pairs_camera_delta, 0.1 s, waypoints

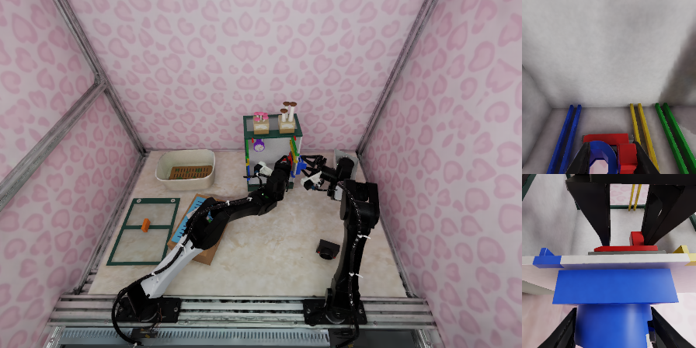R 185 -49 1017, -83 -42 36, 0 -65 -76, 62. L 102 -55 1000, 23 -73 65, 4 -66 -75, 39. Camera 880, 0 -64 -77

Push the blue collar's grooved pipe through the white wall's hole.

R: grip=-8 | L: position x=+0 y=-8 z=-10 rotation rx=+1.6 ry=+1.4 rz=-1.1 grip=+1
